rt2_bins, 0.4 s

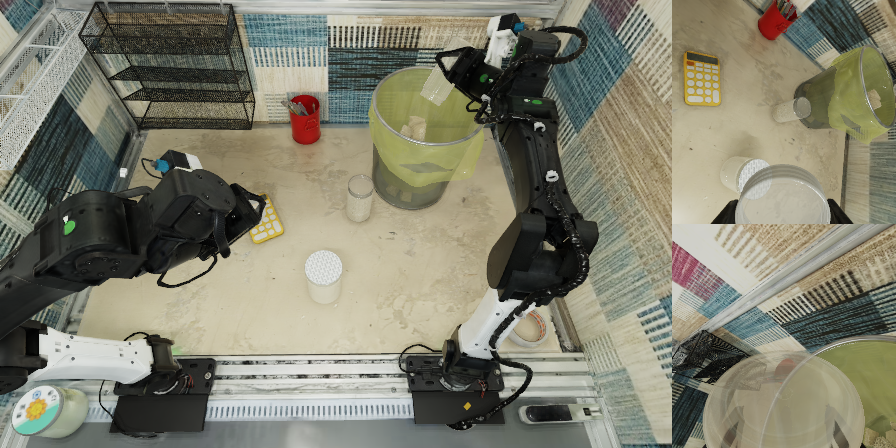R 528 -284 383, 85 48 -22, 24 -72 -65, 52. L 188 89 359, 68 -34 -65, 21 -76 62, 55. Camera -129 -45 842, 52 -1 -85, -1 -100 1

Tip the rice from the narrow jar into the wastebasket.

0 128 128 129 129 128 129 225 128 128 128 128 128 128 216
